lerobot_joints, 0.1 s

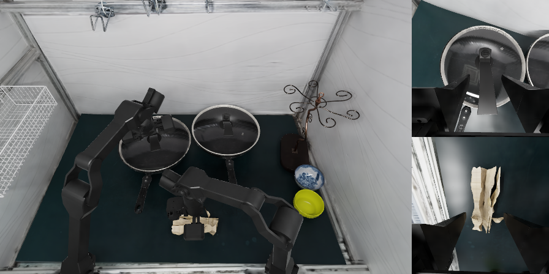R joints 56 102 78 -67 0 -34, 179 -42 93, -1 -2 -100, 100 -1 -1, 70. L joints -26 122 124 -68 -16 -39, 467 132 203, 47 7 -88, 28 -96 7, 59. Camera -136 -66 890, 65 -2 -76, -2 -100 0
{"right_j1.pos": 56.1, "right_j2.pos": 102.2, "right_j3.pos": 77.7, "right_j4.pos": -66.8, "right_j5.pos": 0.2, "right_j6.pos": -33.7, "right_grip.pos": 81, "left_j1.pos": -25.6, "left_j2.pos": 121.9, "left_j3.pos": 123.9, "left_j4.pos": -68.3, "left_j5.pos": -15.6, "left_j6.pos": -39.2, "left_grip.pos": 69}

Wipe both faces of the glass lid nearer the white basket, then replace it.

{"right_j1.pos": 56.1, "right_j2.pos": 101.9, "right_j3.pos": 78.0, "right_j4.pos": -67.5, "right_j5.pos": 0.4, "right_j6.pos": -33.6, "right_grip.pos": 81, "left_j1.pos": -25.5, "left_j2.pos": 121.6, "left_j3.pos": 125.3, "left_j4.pos": -69.5, "left_j5.pos": -15.4, "left_j6.pos": -39.2, "left_grip.pos": 70}
